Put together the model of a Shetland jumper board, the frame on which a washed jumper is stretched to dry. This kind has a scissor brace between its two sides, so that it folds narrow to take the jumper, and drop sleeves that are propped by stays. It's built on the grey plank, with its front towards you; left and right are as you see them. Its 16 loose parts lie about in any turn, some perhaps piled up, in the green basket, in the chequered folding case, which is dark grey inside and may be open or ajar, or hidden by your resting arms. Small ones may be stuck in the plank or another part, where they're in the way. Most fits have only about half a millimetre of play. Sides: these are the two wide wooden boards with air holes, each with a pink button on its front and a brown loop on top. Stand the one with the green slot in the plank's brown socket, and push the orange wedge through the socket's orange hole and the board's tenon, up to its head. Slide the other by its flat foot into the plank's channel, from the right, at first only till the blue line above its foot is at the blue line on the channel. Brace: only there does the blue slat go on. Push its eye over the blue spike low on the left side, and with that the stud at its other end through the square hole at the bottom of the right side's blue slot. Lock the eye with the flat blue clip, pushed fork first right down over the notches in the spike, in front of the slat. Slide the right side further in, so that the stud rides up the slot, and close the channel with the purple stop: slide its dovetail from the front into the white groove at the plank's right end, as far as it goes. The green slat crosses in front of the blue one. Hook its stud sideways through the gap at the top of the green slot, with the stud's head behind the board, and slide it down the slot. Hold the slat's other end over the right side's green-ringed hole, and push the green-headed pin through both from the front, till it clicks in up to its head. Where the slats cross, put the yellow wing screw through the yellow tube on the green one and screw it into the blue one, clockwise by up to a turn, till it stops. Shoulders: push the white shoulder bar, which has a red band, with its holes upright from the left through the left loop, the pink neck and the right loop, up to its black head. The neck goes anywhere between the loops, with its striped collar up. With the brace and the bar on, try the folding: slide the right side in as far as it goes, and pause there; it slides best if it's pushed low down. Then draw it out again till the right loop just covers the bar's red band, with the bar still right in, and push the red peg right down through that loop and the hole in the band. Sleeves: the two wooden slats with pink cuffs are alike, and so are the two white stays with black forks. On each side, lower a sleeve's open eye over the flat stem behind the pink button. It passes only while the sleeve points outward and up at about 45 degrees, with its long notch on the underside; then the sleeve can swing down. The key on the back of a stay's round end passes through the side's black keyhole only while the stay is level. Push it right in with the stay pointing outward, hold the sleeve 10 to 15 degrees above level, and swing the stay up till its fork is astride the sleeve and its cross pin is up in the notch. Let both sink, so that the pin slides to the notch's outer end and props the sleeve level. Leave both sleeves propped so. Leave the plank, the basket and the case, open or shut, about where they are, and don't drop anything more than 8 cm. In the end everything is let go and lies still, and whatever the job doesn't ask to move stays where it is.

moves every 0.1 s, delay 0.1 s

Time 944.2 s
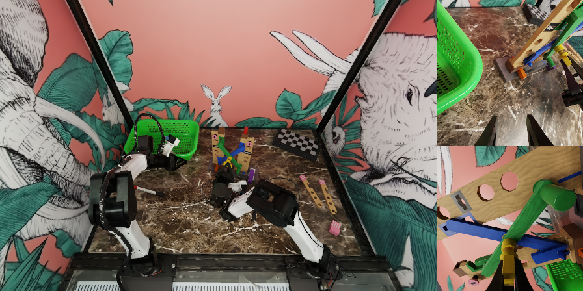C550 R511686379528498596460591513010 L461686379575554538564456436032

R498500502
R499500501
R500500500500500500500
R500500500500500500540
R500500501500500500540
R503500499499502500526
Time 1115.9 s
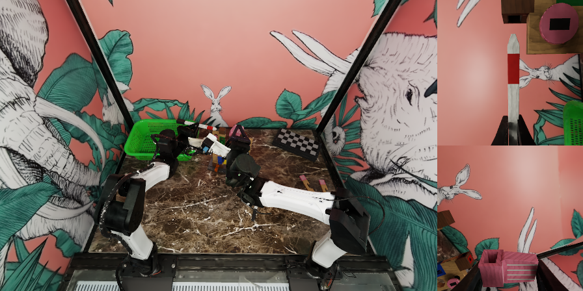C550 R516626374507486599532407484055 L476651406551499586499600502009

hold
hold
hold
hold
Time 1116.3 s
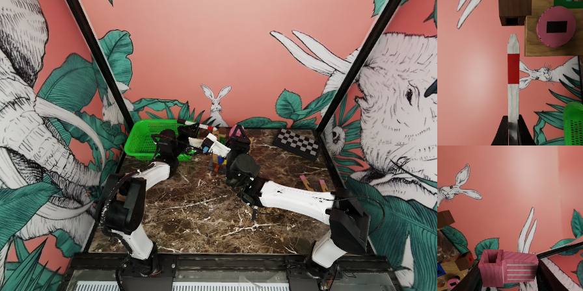C550 R516626374507486599532407484055 L476652406551499586499600502009

hold
L502500500
L504500499500499499491
L505500498
L504500499
L502501499
L500502500
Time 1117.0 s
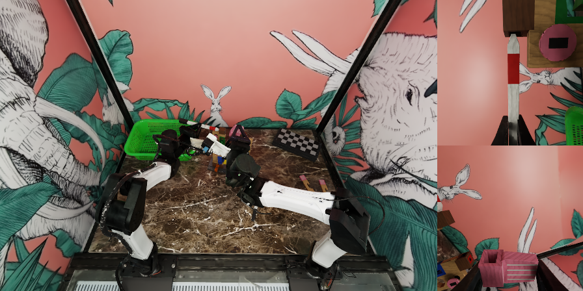C550 R516626374507486599532407484055 L479651405553498585499600503009

hold
L499502500
L498502500
L498502501
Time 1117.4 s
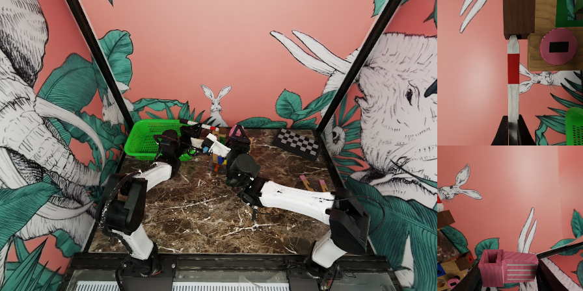C550 R516626373507486599532406484055 L479651405553498585499600503009

L498502500
L499502500
L499502499
L500502499
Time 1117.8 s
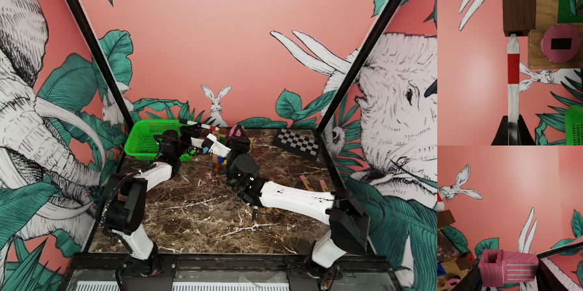C550 R516626373507486599532406484055 L479651406551498586499600503009

L500502499
L500502499
L500502499
L500502499
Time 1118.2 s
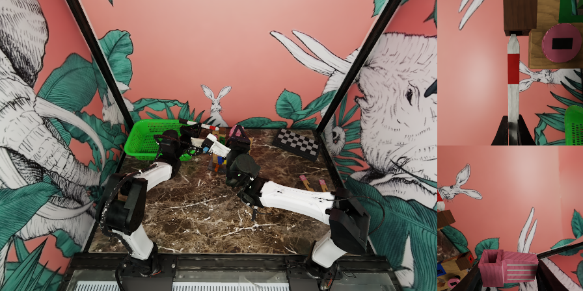C550 R516626373507486599532406484055 L478651406551498586500600502009

L500502499
hold
L500501500
L499501501
L498501501
L498501501
L498501501
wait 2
L501501500
L503501499
L503501499
L502502499
L502501500
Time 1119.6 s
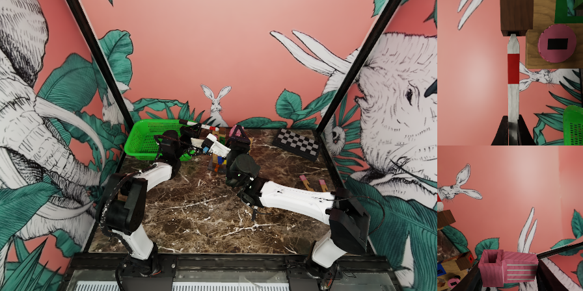C550 R516626374507486599531406484055 L478652405551499586500600502009

L503500500
L503500500
L503500500
L504500500
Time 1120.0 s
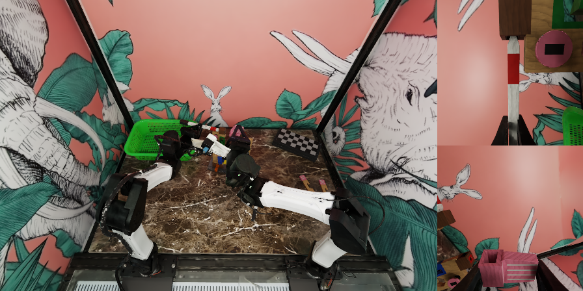C550 R516626373507486599532406484055 L479652405552499586500600502009

L505499499
L506499499
L506499499
L504499499
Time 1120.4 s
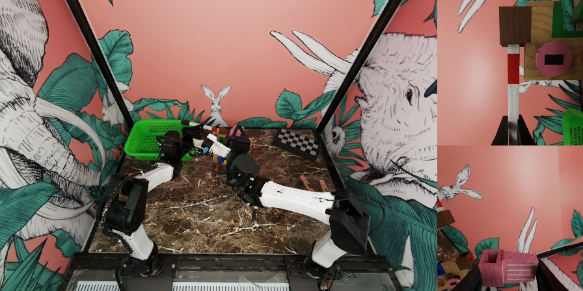C550 R516626373507486599532406484055 L481652405552499586500600502009

L502499500
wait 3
L502500500
L502500500
L503500499
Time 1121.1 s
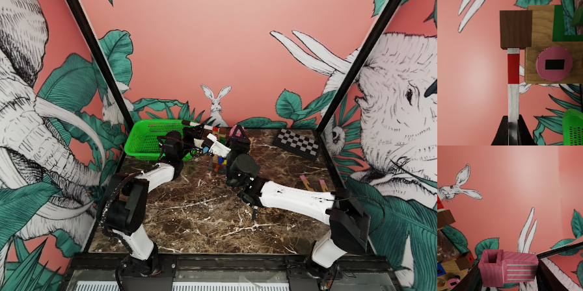C550 R516626373507486599532406484055 L482652404551498586500600502009

L502499500
hold
hold
hold
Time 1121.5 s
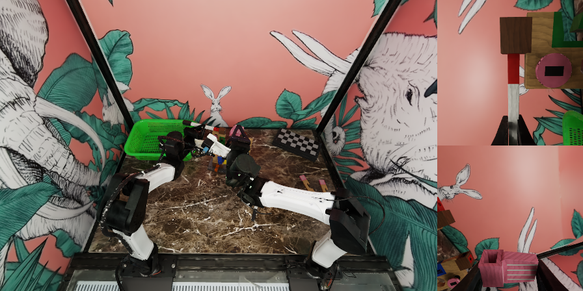C550 R516626373507486599532406484055 L482652404551498586500600502009

hold
L501499500
L502499499500499500491
L502499499500498500491
L502499499
L501499499
L501499499
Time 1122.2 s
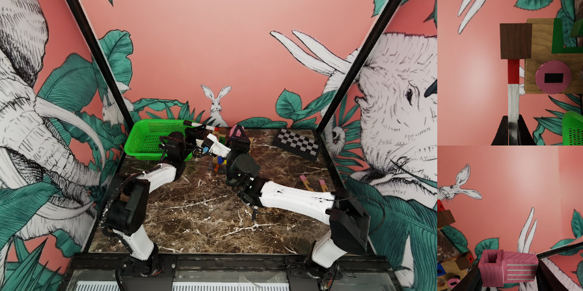C550 R516626373507486599532406484055 L484652404550498586500600502009

L501499499
L502499498
L503499498
L504500498
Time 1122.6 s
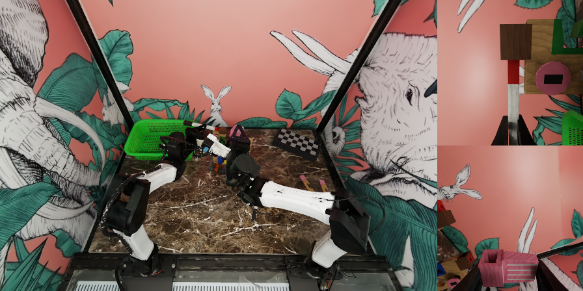C550 R516626373507486599532406484055 L484652404549498587500600502009

L504500498
L503500498
hold
hold
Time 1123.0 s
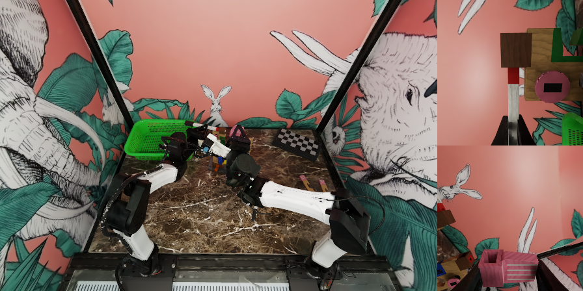C550 R516626373507486599532406484055 L485652404550498587500600502009

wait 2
L501500499
hold
L502500499
L503500499499499500491
L503500499
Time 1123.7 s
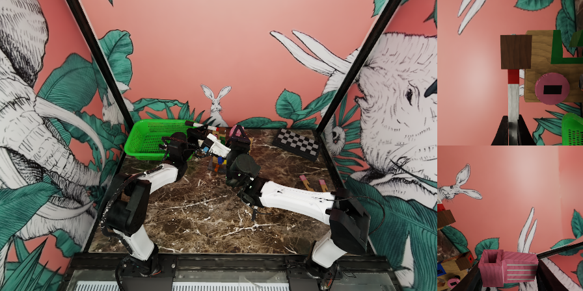C550 R516626373507486599532406484055 L486652403550498587500600502009

L503500499
L503500499
L503500499
L504500499
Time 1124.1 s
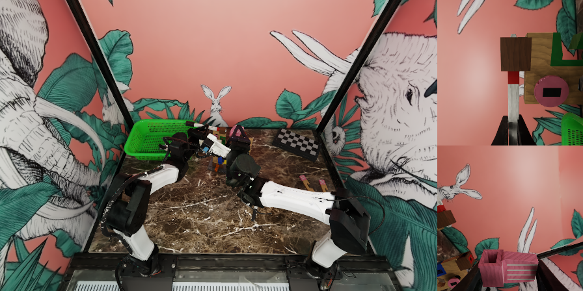C550 R516626373507486599532406484055 L486652403548498587500600502009

L504500499
L505499499
L506500499
L505500499
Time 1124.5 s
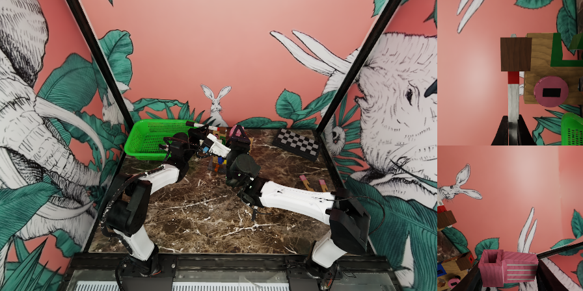C550 R516626373507486599532406484055 L486652403548498588500600502009

L505499499
L505500499
L505500499
L505499499
L505500499
L504500499
L504500499
L504500499
L504500499
L504500499
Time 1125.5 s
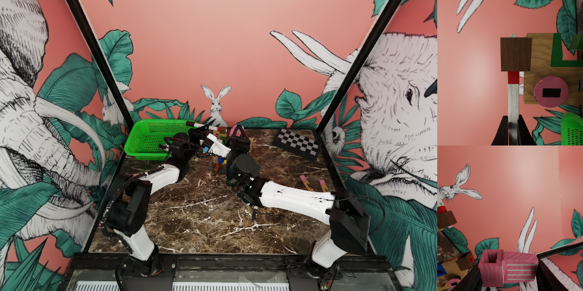C550 R516626373507486599532406484055 L486652403547499588500600501009

L503499499
L503500499
L503499499
L503499499
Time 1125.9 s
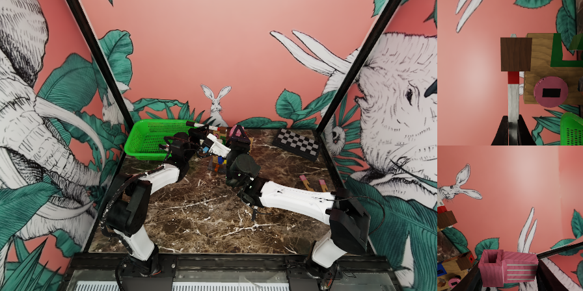C550 R516626373507486599532406484055 L486652403547499588500600501009

L503499498
L503499498
L500499500
L498499502500500501491
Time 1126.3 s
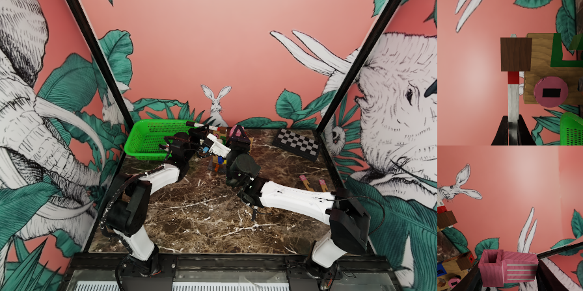C550 R516626373507486599532406484055 L486652403547499588500600501009

L496499502
L496499503
L496499503500501502491
L496498503
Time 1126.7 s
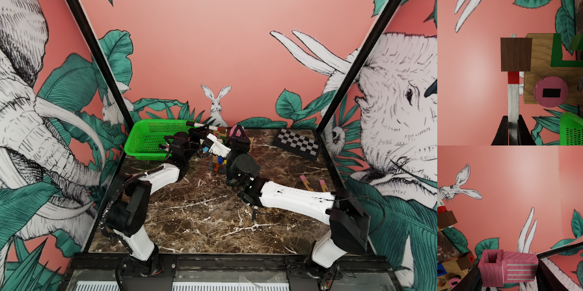C550 R516626373507486599532406484055 L487652404547500588500600500009

L496498503
L495499502
L495499502
L495499502
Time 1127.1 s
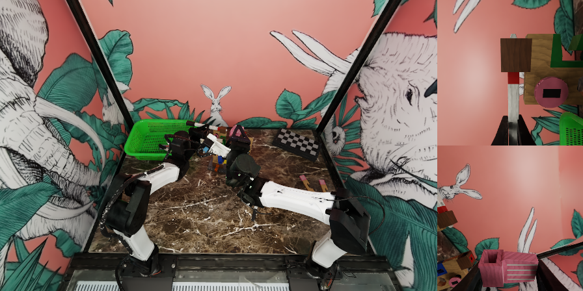C550 R516626373507486599532406484055 L487652404548501588499600499009

L495499502
L492499503
L492499503
L493499503
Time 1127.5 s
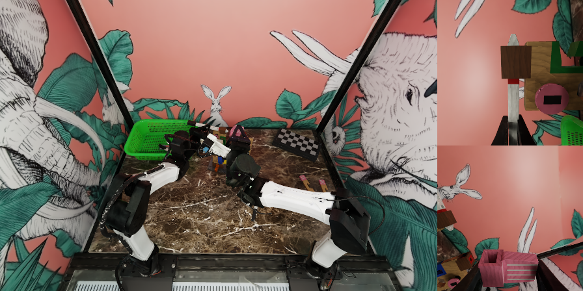C550 R516626373507486599532406484055 L488652403550501586498600500009

L494499502
L494499502
L496499502
L496499502
L496500502
L497500501
L497500501
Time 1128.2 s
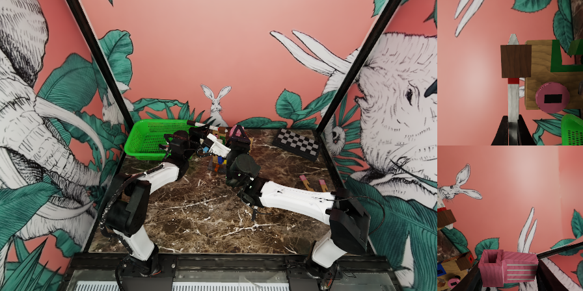C550 R516626373507486599532406484055 L487651404550501587498600500009

hold
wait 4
L500500500501500500514
L500500500501500500513
L500500500501500500511
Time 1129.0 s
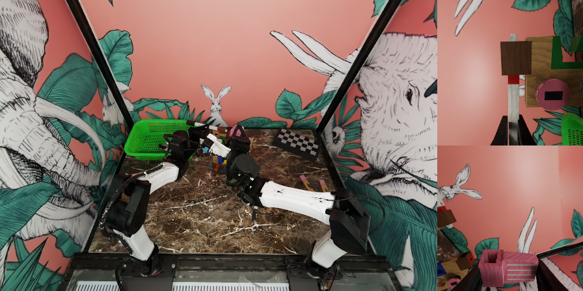C550 R516626373507486599532406484055 L486651404549501587498600501021

hold
L502502499
L502502499
L497503490
L492502482498501500500
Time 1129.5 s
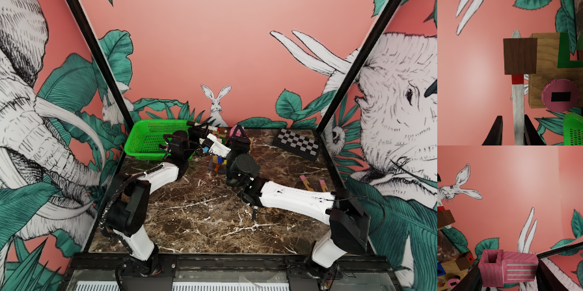C550 R516626373507486599532406484055 L486651404549500587498600501021

L487500472498501499522
L483492468499501498522
L485496475494502493512
L489500485490503488500
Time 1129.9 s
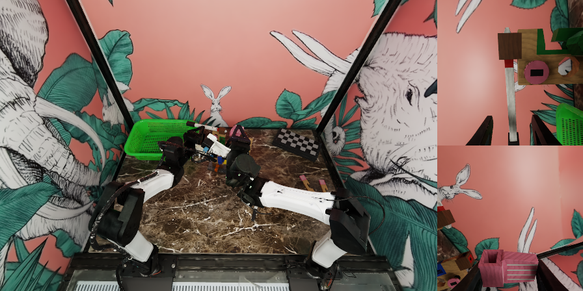C550 R516626373507486599532406484055 L481652397548501588498600500043

L493505493485504483500
L494510495482505480500
L495511495480505478500
L496509495480505476500
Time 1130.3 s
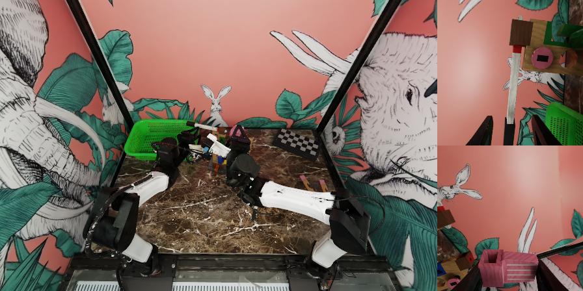C550 R516626373507486599532406484055 L477653396548503588512599490043

L497508495480505475500
L498507495480505475500
L497506496479504475500
L497506496479504475500
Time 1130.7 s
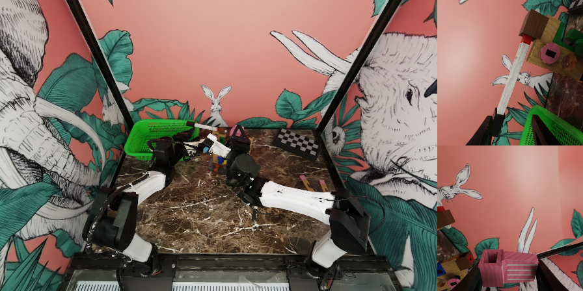C550 R516626373507486599532406484055 L474655396550506587533591475043

L498505496479504475500
L498502497480504475500
R498496508498503498490 L498500497480503474500
R496493516497507496490 L498498497481503474500
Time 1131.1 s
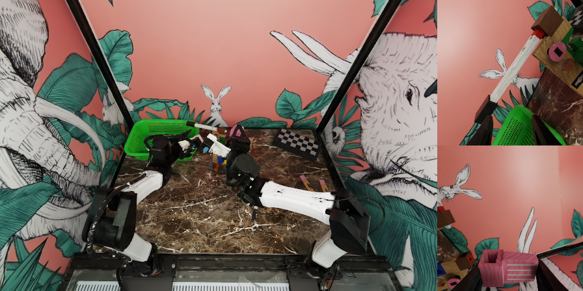C550 R516626373507486599531406485055 L472658395552510585551576460043

R495478516497512498490 L499495498482503475500
R494471514497516499490 L499493498483503475500
R495481510496514498490 L501493498486503480500
R498488507493515494490 L500491498487503480500
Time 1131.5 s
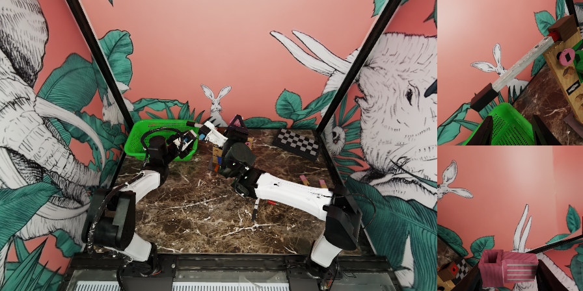C550 R515615377517486598533408481055 L470659395553512584567555450043

R499494506490515491490 L500490498486503479500
R495507509488512484490 L498488498485503476500
R492520512487508480490 L498487498484503475500
R491534514487504479490 L500487497486503478500
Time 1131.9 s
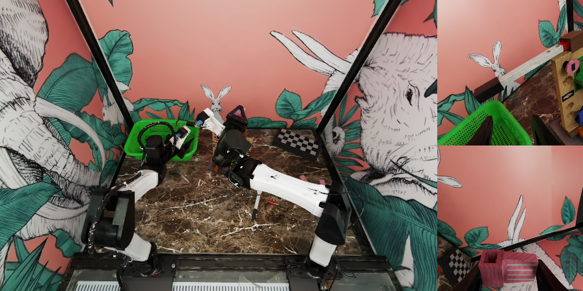C550 R517609379529490595528406481055 L468658394555512583576535445043

R490538516489502482490 L502488497489503483500
R491535515492501486490 L503488497492504487500
R493530514494500490490 L503488497494503490500
R493529513495500491490 L503488498496503492500
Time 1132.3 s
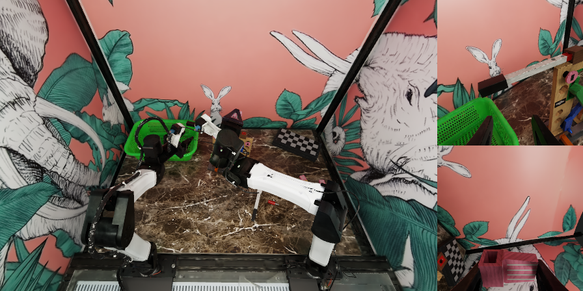C550 R516615381530494595516402489055 L468658394557512581580517442043

R491528512495499492490 L503488498497503493500
R490527511495498492490 L503488498497503494500
R490527511496498492490 L502487498498503495500
R491527511496498493490 L502487499498502495500
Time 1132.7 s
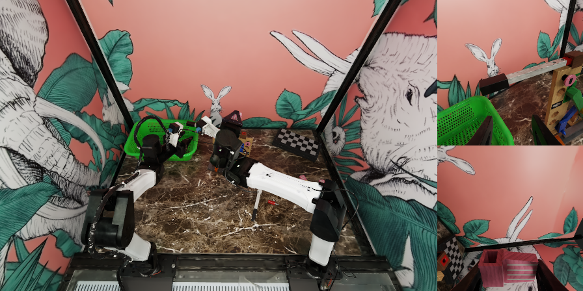C550 R516618382530495595512401491055 L468657394558512581580510441043

R491526511496499494490 L502487499498502495500
R491522510497499495490 L503487499499502496500
R492519508497499495490 L503488499500503497500
R492517507497499496490 L503488499500503498500
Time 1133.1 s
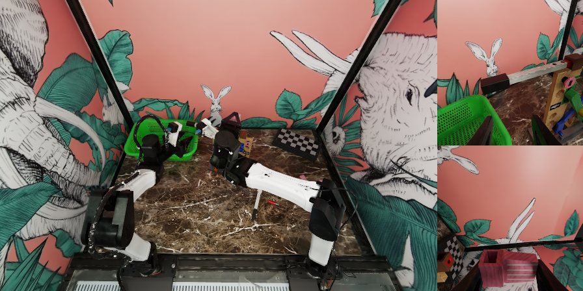C550 R516621383530496595510401492055 L467657394558512581581507441043

R493517507498499496490 L503488499500503499500
R493516507498499496490 L503490499
R493516507498499496490 L502494498
R493514506498499496490 L501498497
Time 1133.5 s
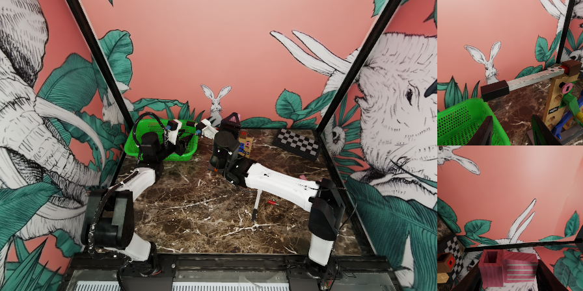C550 R515622384529496596509401493055 L468654394560510580580506440043

R496510504498499497490 L500499498
R498503501
R500499500
hold
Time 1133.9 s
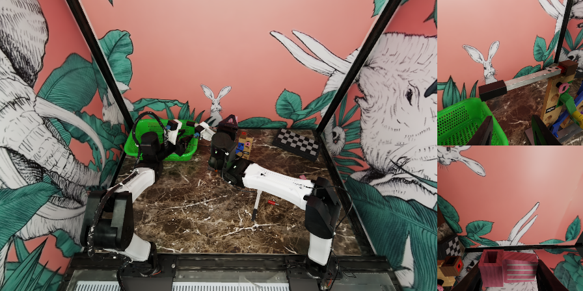C550 R513626385528497596506400495055 L468654393560511579579505439043

hold
R501498499
R501498499
R501498499
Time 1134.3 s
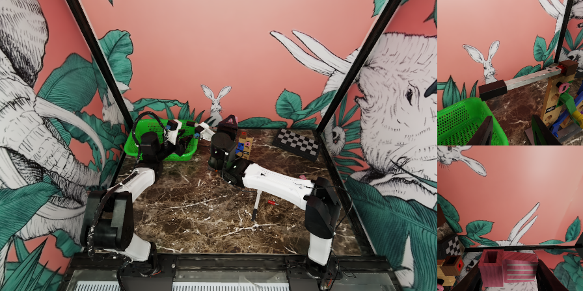C550 R513626385528497596505400496055 L468654393560511579579505439043

R501497500
R501497499
R501497499
R502510506 L498498500497499494500
R503524512500500499490 L497496500494499489500
R503530515 L496496500493500487500
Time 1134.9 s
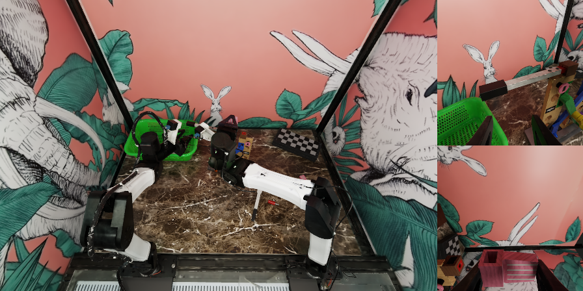C550 R514627386528497596505400496055 L468654393560511579579503439043

R502538517499499498490 L496494499490500484500
R501541517499498498490 L496493499489501480500
R501537514 L496492499487501478500
R502532513 L495492498486502476500
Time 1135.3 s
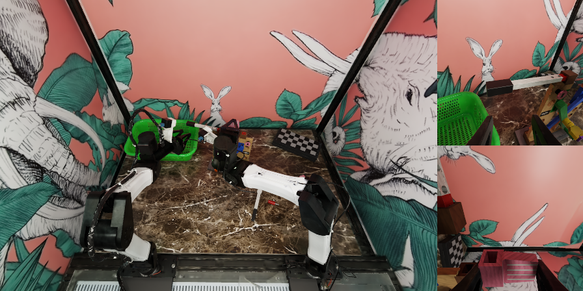C550 R516637391529498596502400498055 L466653393560511579579484441043

R501524510 L495492499485502476500
R501520507 L496492499485502476500
R500514504 L496493499484503476500
R498510503 L496494500484503476500
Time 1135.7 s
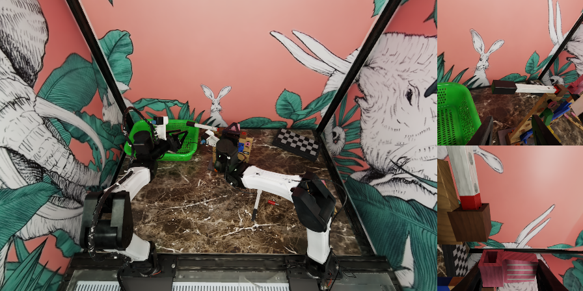C550 R518644394528498596502400498055 L463650393563508578572456447043

R498508502 L495496500483503476500
R498508502 L496498501483503476500
R498508501 L496501502482503476500
R498509501 L495503504482503476500
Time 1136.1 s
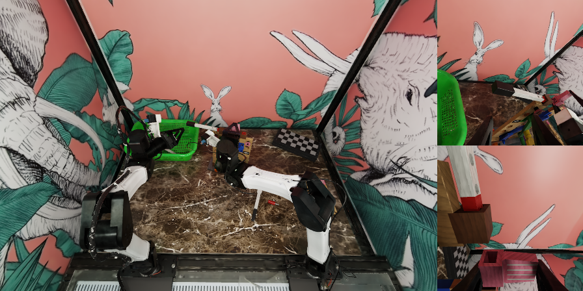C550 R518644394527498596503400497055 L461647392565506576561435454043

R499508501 L494506506481503477500
R499506501 L494508507480503477500
L495510507480503477500
L495510507480503477500
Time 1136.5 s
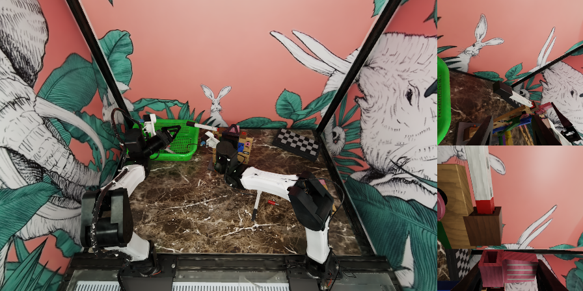C550 R517646394527498596503400497055 L459646393567505574544417466043

L496510508480504478500
L495510509480504478500
L497509510481503480500
L499511511482503481500
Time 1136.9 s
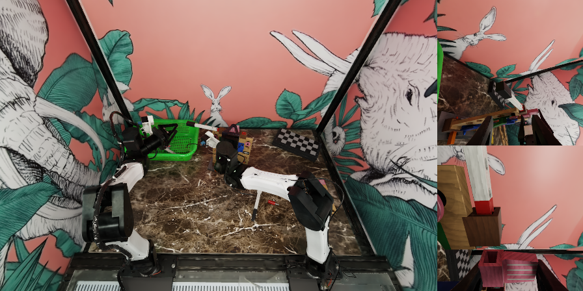C550 R517646394527498596503400497055 L457646395569504572525405482043

L503511512484503484500
L506512512486503486500
L506512511489503490500
L508511510492502493500
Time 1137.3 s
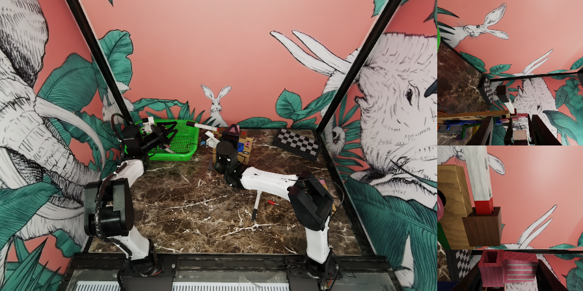C550 R517646394527498596503400497055 L456646398570504571510401495043

L508510510494502495500
L509511510495501496500
L510512511496501497500
L508513510496501498500
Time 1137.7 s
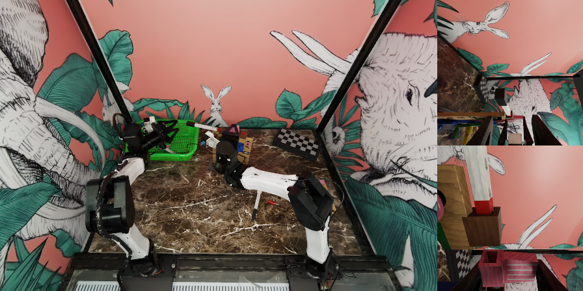C550 R517646394527498596503400497055 L457645399571503570505400499043

L505512508497500498500
L503512507
L503512506
L503513506
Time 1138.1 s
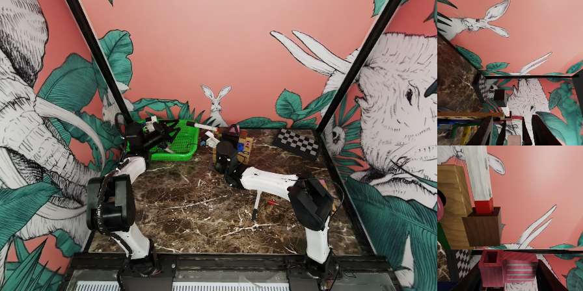C550 R517646394527498596503400497055 L458645400572503569504400500043

L503513506
L502512505
L501507503
L500503501
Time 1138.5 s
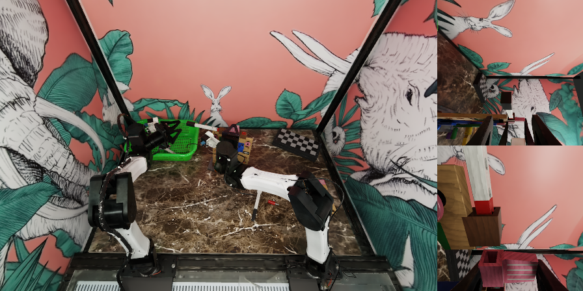C550 R517646394527498596503400497055 L459648401572504569503400502043

hold
hold
L500502499
L500502499
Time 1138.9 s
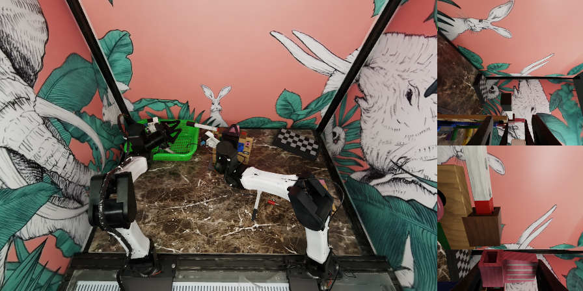C550 R517646394527498596503400497055 L459648402572503569503400501043

L500502499
L500502499
L500502499
L500502499
L500502499
L505505505500501499500
L510507510500502497500
L510506510500502497500
L511502511501502497500
L508493511503501498500
L508489512504501498500
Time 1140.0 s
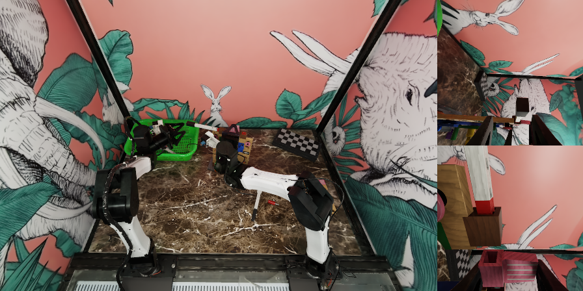C550 R517646394527498596503400497055 L463653404574504567501400505043

L508488512504500499500
L506488511504500499500
L506489510504499500500
L504489510503499500500
